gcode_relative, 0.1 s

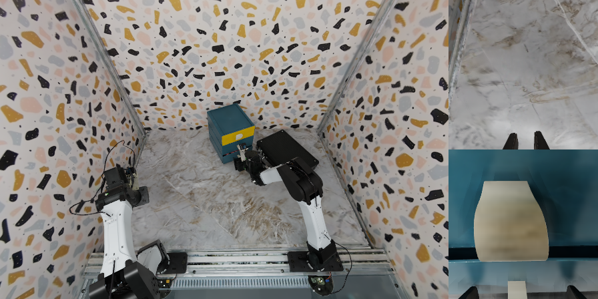R 509 -38 40, 83 34 -45, 38 -92 1, 65. L 214 398 163, 44 12 -89, 26 -96 0, 11. Camera -123 51 877, 64 0 -77, -1 -100 -1

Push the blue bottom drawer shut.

T1 G91 G1 X-0.5 Y-0.3 Z-0.1 A-0.1 B0.1 C0.2 S65.3
T2 G91 G1 X0.0 Y0.0 Z0.0 A0.0 B0.0 C0.0 S10.5
